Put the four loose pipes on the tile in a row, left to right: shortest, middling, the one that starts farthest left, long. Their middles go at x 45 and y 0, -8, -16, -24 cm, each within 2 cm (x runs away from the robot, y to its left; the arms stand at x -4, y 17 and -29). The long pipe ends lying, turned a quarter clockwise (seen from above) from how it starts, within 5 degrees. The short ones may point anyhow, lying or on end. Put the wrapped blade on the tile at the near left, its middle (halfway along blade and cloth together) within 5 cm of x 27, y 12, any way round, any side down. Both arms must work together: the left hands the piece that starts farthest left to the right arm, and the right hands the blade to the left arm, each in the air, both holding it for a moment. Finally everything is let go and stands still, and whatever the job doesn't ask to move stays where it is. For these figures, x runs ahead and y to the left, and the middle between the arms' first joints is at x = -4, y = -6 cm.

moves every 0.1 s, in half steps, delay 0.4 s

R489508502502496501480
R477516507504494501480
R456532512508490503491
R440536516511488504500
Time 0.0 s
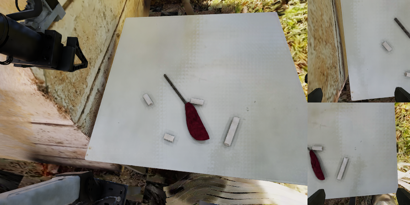C561 R577566297510588546598498482092 L441568321510590543598498481092

R447528507509494505500
R449532508509496505500
R447538514511496506500
R448536510509496505500
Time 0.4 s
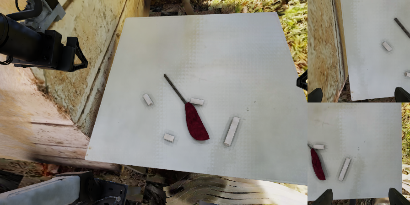C561 R571573300506588547599499488073 L441568321510590543598498481092

R451538509507498504500
R450542511509498503500
R453542509509498503500
R453546507507500504500
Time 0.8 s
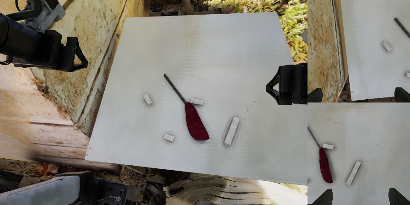C561 R562580302500587550600502495073 L441568321510590543598498481092

R452548511509500505500
R454550510507498504500
R454552510507498504500
R454552512509498503500
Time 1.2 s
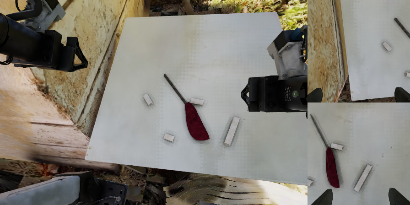C561 R553589305496585553600504501073 L441568321510590543598498481092

R453554509507498504500
R455558508505500504500
R456562512505500504500
R454570512505498504500
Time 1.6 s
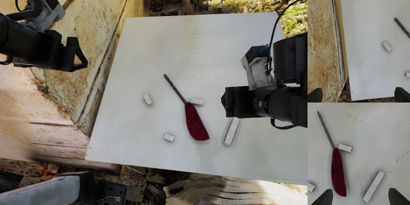C561 R544599308492583556600505507073 L441568321510590543598498481092

R471554505
R473550504499502502500
R473546510503502503500
R470552509501500503500
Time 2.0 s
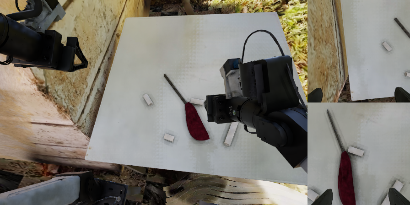C561 R535609310487579559599507512073 L441568321510590543598498481092

R476550502499500502500
R480538504
R487524502
R491520503502502501500
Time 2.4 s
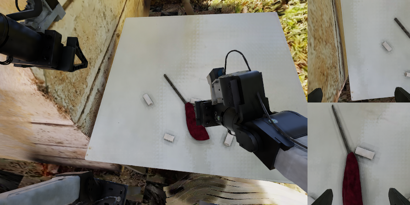C561 R530617312485579560599508515073 L441568321510590543598498481092

R492518504
R491520503502500501500
R491520501
R491518501502500501500
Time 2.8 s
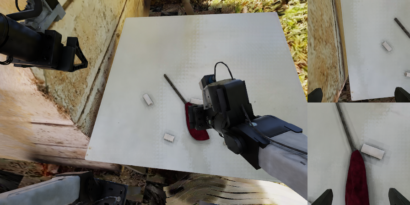C561 R527622312483578560598508516073 L441568321510590543598498481092

R489518501
R491516501502500501500
R496512501
R500506500
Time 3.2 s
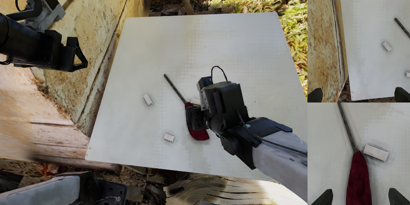C561 R525625313482578560598508518073 L441568321510590543598498481092

hold
hold
hold
hold
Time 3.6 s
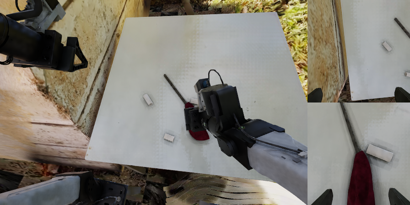C561 R524627313482578560598508519073 L441568321510590543598498481092

hold
hold
R497530503
R492560504
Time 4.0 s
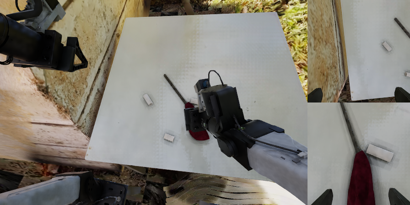C561 R524627313482577561598508518073 L441568321510590543598498481092

R495568496
R501560492494500498500
R501542498
R500526500
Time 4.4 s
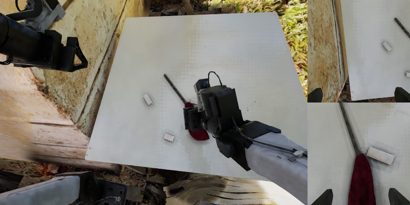C561 R523630315481575563598509518073 L441568321510590543598498481092

R501516496
R501504498
R501504498
R501504496
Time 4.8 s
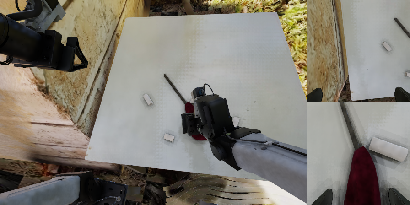C561 R523639314482577562598509518073 L441568321510590543598498481092

R501504498
R501504498498500499460 L510506501496498494470
R501504498498500499460 L520514503489498490470
R501502498497500501460 L544530506482496483486
R501502498497500501461 L566540510480496477500
R499502497497500501462 L557528507486496478500
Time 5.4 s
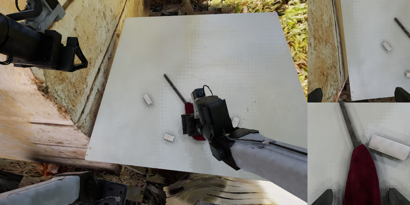C561 R523639314482577562598508518051 L441568321510590543598498481076

R499500497497500501462 L559532507486494478500
L568536512487492477500
L563534508488494479500
R500474500 L565538507484494480500
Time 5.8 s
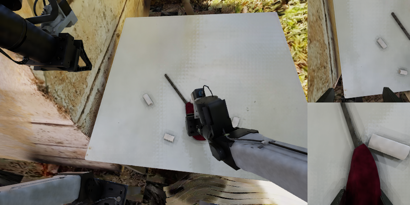C561 R523639314482577562598508518039 L447574322516593533598490483062

R500448500 L571540507484494478500
R498438506 L567538508486494480500
R493418521513500504490 L568544506482494479500
R490400530517500506490 L571544507482492477500
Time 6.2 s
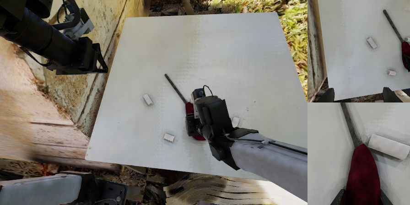C561 R523639313482578560598509517039 L455580323522594528597481486062

R486394535518500508490 L570544505482494477500
R473402542520502517490 L571546501480494478500
R463420540517506525490 L575548502482494479500
R461434533512508527490 L575548502482494479500
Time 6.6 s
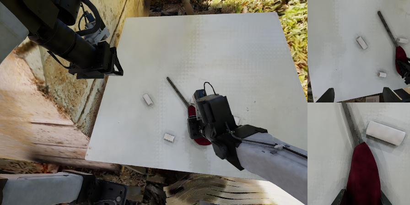C561 R525636308485583553598507517038 L465587325529593522596472490062

R451442532509508530490 L576550500480494478500
R442448535508508532490 L576552500480494478500
R437456536507508534490 L578552499480494478500
R440462535506508534490 L575552496479494480500
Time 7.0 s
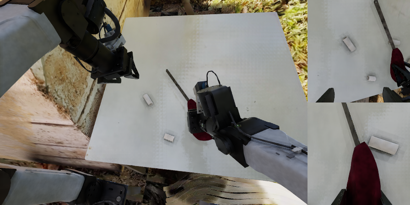C561 R523628311481581556598514514038 L475596326537592515593464494062

R445462532505508529490 L570546494481496481500
R449460531507508528490 L561538493482496483500
R455460533509506524490 L551532494484496486500
R462462531508504520490 L544526494486498487500
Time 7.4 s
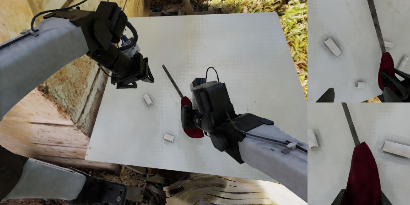C561 R516627313473579555596527509038 L485605328544589509590456500062

R469462530509502516490 L534518494489498490500
R470458528511502516490 L532514494491500490500
R471458528511502516490 L530512493491500490500
R471460528511502516490 L530514493491500490500
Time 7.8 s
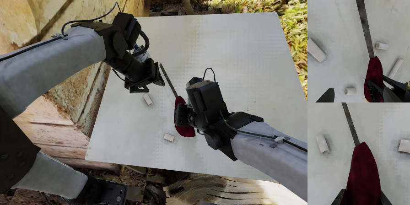C561 R511627314468578554593536504038 L492611329549587505587451505062

R471462528511502516490 L528516493491500490500
R472462526511502516490 L528516493491500490500
R473464525509502516490 L528514493491500490500
R475466523509500511490 L526512492491500490500
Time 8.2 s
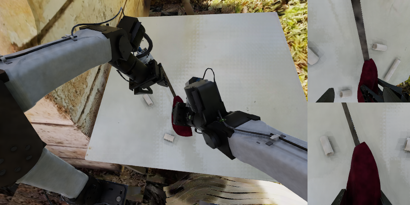C561 R509627314465576554591540502038 L495613329551586503585449507062

R480466523509500510490 L522506492492502493500
R482464523512498508490 L518504491494502494500
R482462523513498506490 L517502493497502495500
R483462524513498506490 L515500492
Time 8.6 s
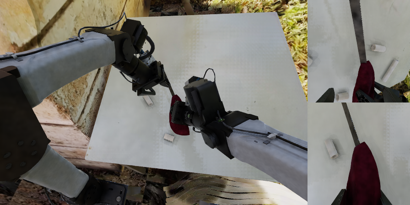C561 R507627315463575554589545499038 L497615329554584501584446509062

R483462524513498506490 L515500492
R487466521511498506490 L511500493
R492478512508500503490 L507500498
R496488505
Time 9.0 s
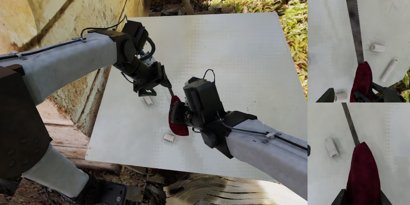C561 R507626315462575554589546499038 L498615329555584500583446510062

R497492503
R499494504
R501494503
R501496503
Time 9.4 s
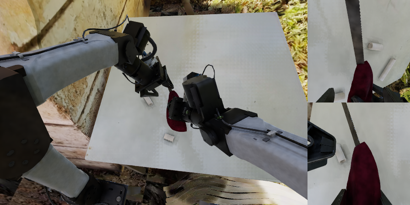C561 R505623317460572557588548502038 L499615328556583499582444510062

hold
hold
hold
hold
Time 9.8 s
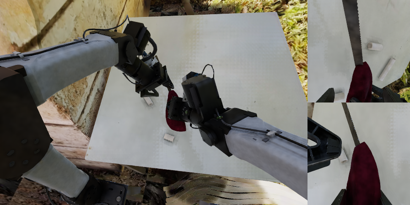C561 R505623318460571557588548502038 L499615328556583499582444510062

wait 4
L520522503
L541542503501500496500
L533540496
L518536491493498502500
L515524501
L512514502
L504510499
hold
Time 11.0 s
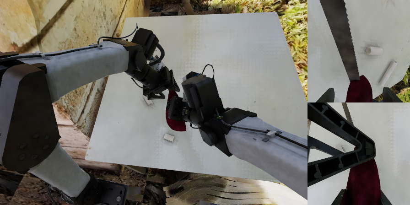C561 R505623318460571558588548502038 L505622328557582499582443509062

L497500503
L497500503
L497500503
L497500503502498501460
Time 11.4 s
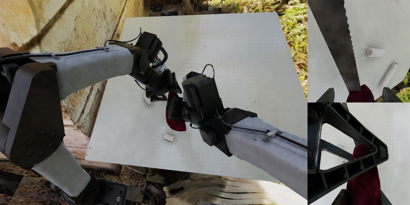C561 R505622318460571558588548502038 L507624328558582498582443509062

L497500503502498501460
L497500501502498501460
L497500501500498500472
L496500501499498502473
L496500501499498502473
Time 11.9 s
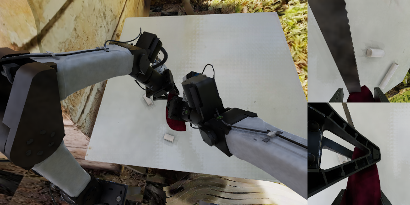C561 R505622318460571558588548502038 L507624328558582499581443509028

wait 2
R500500500500498500523
R500500500500498500523
R500500500500498500520
L503494499
L503494499
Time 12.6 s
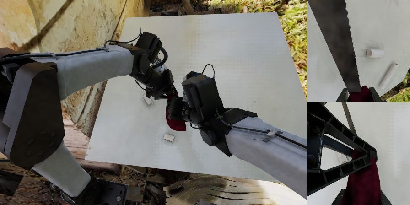C561 R505622318460571558588548502040 L507624328558582499581443509028

L503494499
R508478484 L503494499
R518452472 L503494499
R522428465 L502498501
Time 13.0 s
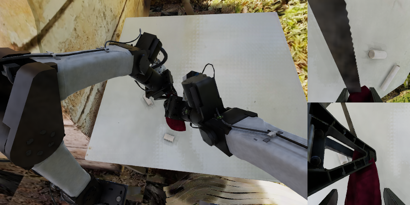C561 R505622318460571558588548502060 L506624328556583499582444511028

R521420469502500501500 L504504501
R517450482 L504504501
R507468479491510489500 L484500497501498504490
R503482467480518478500 L467498493498496512490
R494484466479522474500 L441490488498492518490
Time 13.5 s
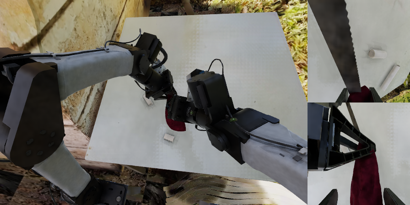C561 R507612312460571557588548502060 L506624328556583499582444511028

R493486477485528476500 L425478492502490520490
R498502482485530476500 L418468498509492518490
R501526479481532475500 L417472497508494520490
R499536477480532472500 L411486493508494522490
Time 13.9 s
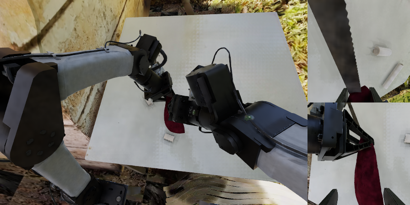C561 R507605306467579552591541497060 L503626325552585495585449515028

R499536478482530473500 L413494494506494521490
R498548482486530474500 L416512493506494521490
R500564481486530474500 L418526491506496521490
R501578477484530473500 L417538489505496523490
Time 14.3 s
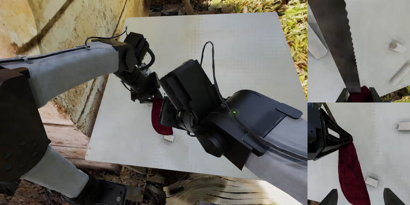C561 R504605300481587546595528485060 L490622323544590496588458521028

R506564483488524479500 L436528495506498519490
R506560489492522480500 L454528504508500515490
R509558492494518481500 L468528508508502513490
R510564491492516480500 L469532504506500513490
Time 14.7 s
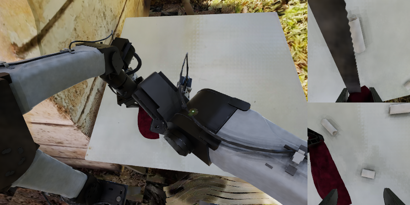C561 R502612296496592539595515473060 L477627319534594495591468527028

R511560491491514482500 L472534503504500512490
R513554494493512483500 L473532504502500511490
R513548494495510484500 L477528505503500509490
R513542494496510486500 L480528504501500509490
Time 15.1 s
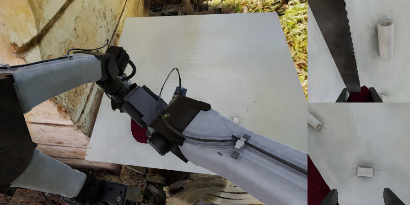C561 R500619294504594535594509466060 L471632319529596497592473528028

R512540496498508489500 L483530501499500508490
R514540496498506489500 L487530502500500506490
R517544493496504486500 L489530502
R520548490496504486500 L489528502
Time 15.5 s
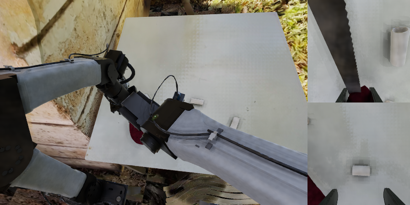C561 R500624294508594532593505463060 L469634319526596498593475529028

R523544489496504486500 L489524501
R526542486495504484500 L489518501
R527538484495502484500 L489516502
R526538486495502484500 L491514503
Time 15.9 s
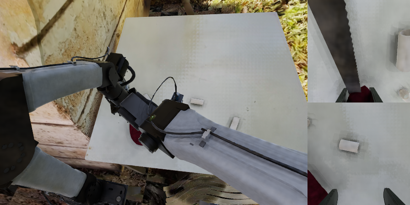C561 R499625295507594533592507462060 L469637319526597499593475529028

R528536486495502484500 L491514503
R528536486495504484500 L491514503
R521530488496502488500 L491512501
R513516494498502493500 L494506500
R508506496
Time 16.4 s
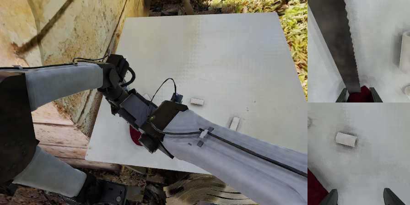C561 R499627295508594533592506461060 L469638319526597498593476529028

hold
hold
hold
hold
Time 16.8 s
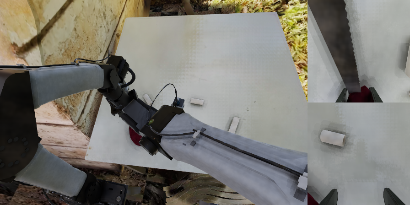C561 R502630293513594531592500460060 L468639319524597498593477529028

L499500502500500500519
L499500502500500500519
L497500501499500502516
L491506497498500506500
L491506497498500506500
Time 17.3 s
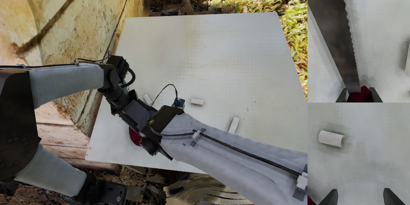C561 R502630293514594531592500460060 L468639319525597498593477528030

L491506497498500506500
L483476494498500506500
L477448492498500506500
L481442500
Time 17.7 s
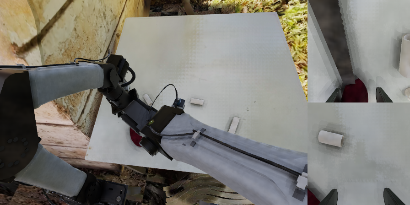C561 R502630293514594531592500460060 L469639319527596498593474528045

L490416518517504499500
L490400516522506499500
L478414490527514501500
L468436475533520503500
L468460464526520505500
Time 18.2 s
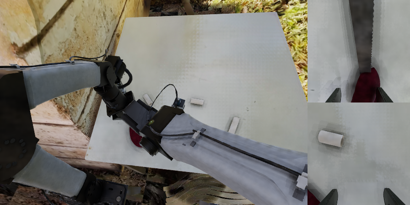C561 R502630293514594531592500460060 L464635315522597492594481529046

R495486526500508500500 L466480451519520506500
R493472552500518500500 L464488445519522506500
R484460573501524503500 L464488444519522506500
R485460571504522506500 L475484462518518504500
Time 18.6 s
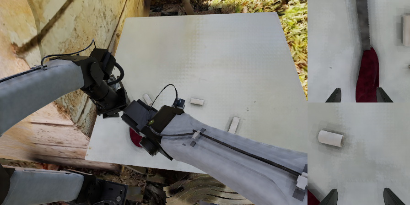C561 R502630293514594531592500460060 L459625311519598503596480521046

R488476561504520506500 L485486476514516503500
R490494554503518503500 L491490482509512503500
R493502551503518503500 L495490484510510501500
R495500545503516503500 L496488486508508501500
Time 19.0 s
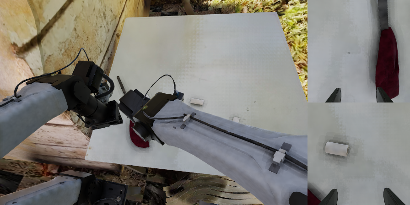C561 R501627300517594529588498453060 L453625303516598510598483510046

R495494540503514503500 L499488489508508501500
R494492538505512504500 L501490492506506500500
R495494534504512501500 L501490492504506499500
R497494533504512501500 L501490492505506497500
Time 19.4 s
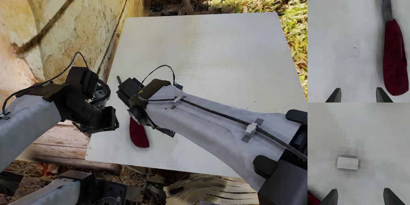C561 R500629306519594527584498447060 L451625300514598513599485505046

R499494535504512501500 L501490492505504497500
R499492534504510501500 L501490490505504497500
R501490528504508501500 L503490492505504497500
R501488523504506501500 L504490495
